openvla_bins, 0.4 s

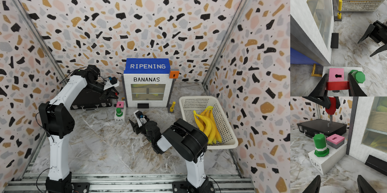R -65 134 813, -62 -47 62, 77 -49 41, 62. L -174 -7 802, 78 38 50, 5 76 -65, 33. Camera 795, 1 -64 -77

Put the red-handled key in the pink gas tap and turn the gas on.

128 128 128 128 128 128 167 128 128 128 128 127 129 0
